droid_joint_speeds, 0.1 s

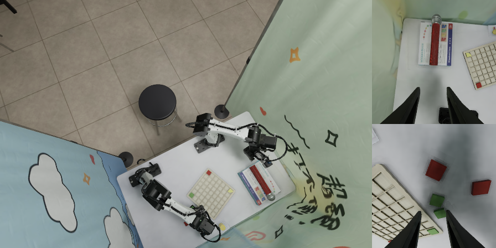R joints 29 115 83 -55 -2 35, 334 -42 33, 3 6 -100, -12 -99 -6, 45. L joints 49 67 67 -68 20 40, 206 378 198, 48 3 -88, 8 -100 1, 50. Camera 133 -10 1358, -22 11 -97, 46 89 0

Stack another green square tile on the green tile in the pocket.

[0.00, 0.12, 0.05, 0.00, 0.02, 0.29, 0.51, 0.00, 0.00, 0.00, 0.00, 0.00, 0.00, 0.47]
